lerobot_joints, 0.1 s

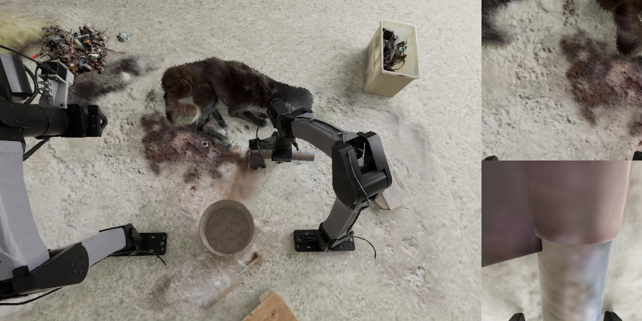R joints 23 110 71 -51 1 -63, 308 -179 14, -2 -1 -100, 100 -8 -2, 55. L joints 11 76 100 -84 6 10, 278 352 319, 50 0 -87, 1 -100 0, 92. Camera -8 1 818, 34 -4 -94, -2 -100 4
{"right_j1.pos": 22.6, "right_j2.pos": 110.3, "right_j3.pos": 71.1, "right_j4.pos": -51.4, "right_j5.pos": 0.8, "right_j6.pos": -63.3, "right_grip.pos": 60, "left_j1.pos": 11.5, "left_j2.pos": 76.2, "left_j3.pos": 99.6, "left_j4.pos": -83.6, "left_j5.pos": 6.2, "left_j6.pos": 9.8, "left_grip.pos": 100}

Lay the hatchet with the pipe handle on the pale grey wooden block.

{"right_j1.pos": 21.5, "right_j2.pos": 111.6, "right_j3.pos": 69.6, "right_j4.pos": -50.0, "right_j5.pos": 0.8, "right_j6.pos": -61.9, "right_grip.pos": 16, "left_j1.pos": 11.5, "left_j2.pos": 76.2, "left_j3.pos": 99.6, "left_j4.pos": -83.6, "left_j5.pos": 6.2, "left_j6.pos": 9.8, "left_grip.pos": 100}
